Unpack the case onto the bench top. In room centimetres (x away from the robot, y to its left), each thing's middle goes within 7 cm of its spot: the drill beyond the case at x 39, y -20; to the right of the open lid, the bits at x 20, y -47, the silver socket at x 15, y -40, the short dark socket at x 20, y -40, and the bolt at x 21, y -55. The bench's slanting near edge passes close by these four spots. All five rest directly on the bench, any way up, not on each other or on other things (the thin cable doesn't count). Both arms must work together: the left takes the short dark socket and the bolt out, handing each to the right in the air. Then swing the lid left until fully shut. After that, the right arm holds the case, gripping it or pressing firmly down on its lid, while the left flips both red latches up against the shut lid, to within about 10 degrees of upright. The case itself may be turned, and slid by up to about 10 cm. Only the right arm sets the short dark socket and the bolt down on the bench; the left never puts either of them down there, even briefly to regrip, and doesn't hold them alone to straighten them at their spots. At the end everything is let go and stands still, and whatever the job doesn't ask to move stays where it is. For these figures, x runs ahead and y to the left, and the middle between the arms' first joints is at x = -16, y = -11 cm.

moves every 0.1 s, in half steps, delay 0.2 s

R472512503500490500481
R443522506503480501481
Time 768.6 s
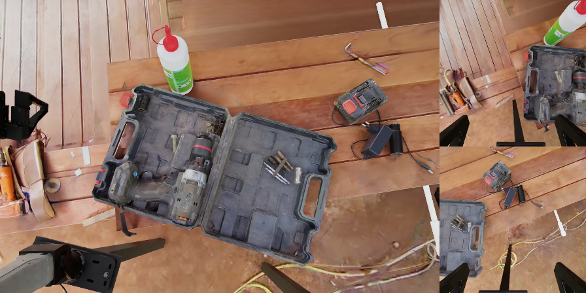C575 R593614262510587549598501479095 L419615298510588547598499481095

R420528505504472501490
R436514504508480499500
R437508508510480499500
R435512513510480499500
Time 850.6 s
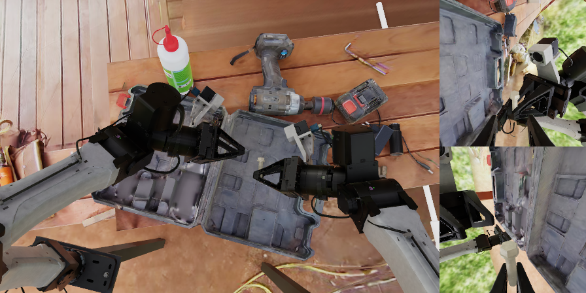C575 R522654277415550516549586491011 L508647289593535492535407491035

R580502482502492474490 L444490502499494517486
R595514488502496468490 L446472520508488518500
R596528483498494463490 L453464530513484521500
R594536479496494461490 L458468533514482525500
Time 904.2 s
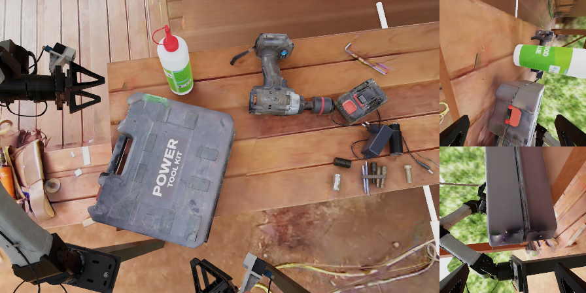C575 R489676233440518578514598488095 L429672330588544517543410510094

done
